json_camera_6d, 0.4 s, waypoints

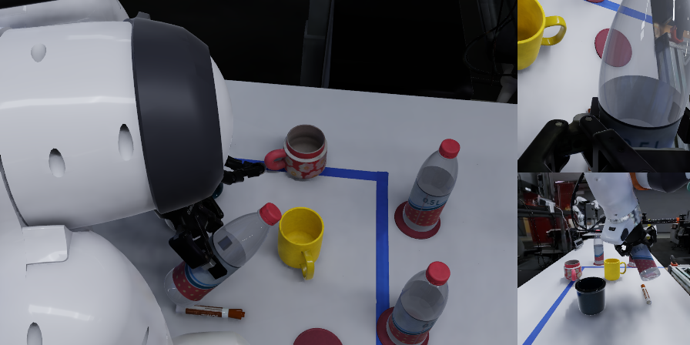R -54 134 864, 55 77 34, -13 47 -87, 66. Camera 938, 0 -60 -80
{"arm": {"position": [-0.054, 0.134, 0.864], "rotation": [0.828, -0.431, -0.359, -0.131, 0.474, -0.871], "gripper": 0.066}}

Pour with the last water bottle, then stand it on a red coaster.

{"arm": {"position": [0.058, 0.182, 0.821], "rotation": [0.433, -0.501, -0.749, -0.419, 0.625, -0.659], "gripper": 0.027}}
